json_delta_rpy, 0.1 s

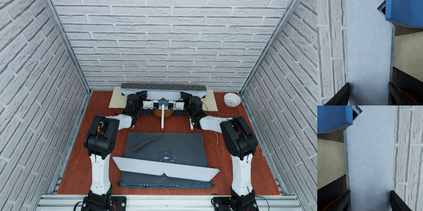R 557 -86 143, 93 29 -25, 26 -2 96, 59. L 562 139 144, 91 -33 -26, -27 1 -96, 59. Camera -118 64 890, 63 -1 -78, 0 -100 1

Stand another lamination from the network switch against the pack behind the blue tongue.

{"right": {"position": {"x": -0.3, "y": 0.4, "z": 0.3}, "grip": 0.46}, "left": {"position": {"x": 0.8, "y": -0.2, "z": 0.3}, "grip": 0.45}}
